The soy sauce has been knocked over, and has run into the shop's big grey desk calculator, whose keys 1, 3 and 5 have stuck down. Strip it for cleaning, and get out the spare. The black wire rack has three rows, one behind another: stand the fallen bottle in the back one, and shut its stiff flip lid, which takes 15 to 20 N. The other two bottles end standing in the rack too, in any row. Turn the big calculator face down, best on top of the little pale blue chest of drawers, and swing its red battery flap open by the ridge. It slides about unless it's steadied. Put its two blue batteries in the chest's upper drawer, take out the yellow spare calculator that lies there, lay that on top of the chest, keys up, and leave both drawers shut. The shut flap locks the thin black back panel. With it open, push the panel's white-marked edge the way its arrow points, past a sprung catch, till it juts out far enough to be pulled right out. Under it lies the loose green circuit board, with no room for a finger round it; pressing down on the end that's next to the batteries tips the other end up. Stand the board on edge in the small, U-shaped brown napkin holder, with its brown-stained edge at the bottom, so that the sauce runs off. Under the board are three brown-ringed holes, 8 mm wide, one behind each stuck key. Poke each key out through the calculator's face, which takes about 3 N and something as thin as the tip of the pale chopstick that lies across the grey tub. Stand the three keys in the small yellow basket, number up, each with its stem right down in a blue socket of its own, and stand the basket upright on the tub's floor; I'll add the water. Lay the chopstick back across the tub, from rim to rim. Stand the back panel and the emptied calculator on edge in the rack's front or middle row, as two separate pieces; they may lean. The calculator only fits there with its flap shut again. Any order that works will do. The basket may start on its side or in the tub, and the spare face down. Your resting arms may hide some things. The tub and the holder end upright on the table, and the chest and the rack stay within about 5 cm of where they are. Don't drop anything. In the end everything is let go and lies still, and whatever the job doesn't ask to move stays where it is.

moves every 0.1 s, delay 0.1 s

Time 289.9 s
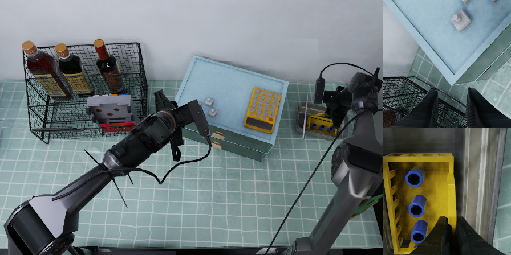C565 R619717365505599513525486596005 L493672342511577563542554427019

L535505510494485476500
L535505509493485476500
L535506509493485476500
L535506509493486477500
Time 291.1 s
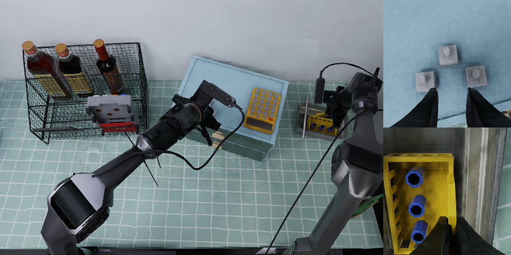C565 R619717365505599513525486596004 L512681350522579557583515447019

L517498502498495489500
L516498502498495489500
L516497502498495489500
L514496501498497491500
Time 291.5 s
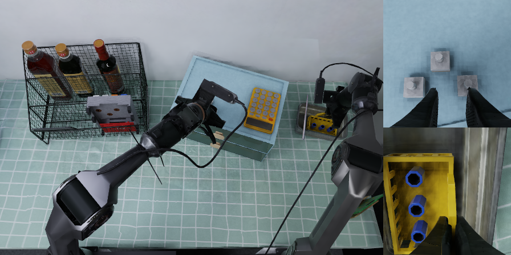C565 R619717365505599513525486596004 L514683351524579556587508452019

L512494500499499493500
L510494499500500494500
L509494498500500495500
L508494498500500495500
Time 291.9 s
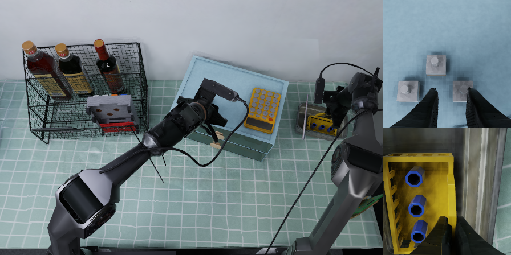C565 R619717365505599513525486596004 L516683352525579556588505453019

L508494498500500495500
L507495499500500496500
L505495499
L503496500
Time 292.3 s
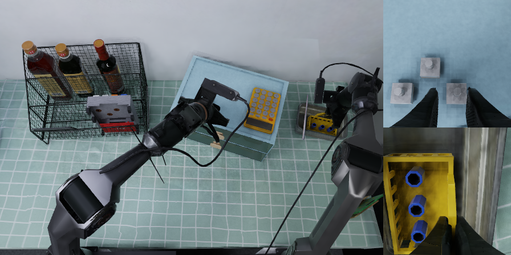C565 R619717365505599513525486596004 L517682351528578556588502453019

hold
hold
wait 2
L502507502
L504513504
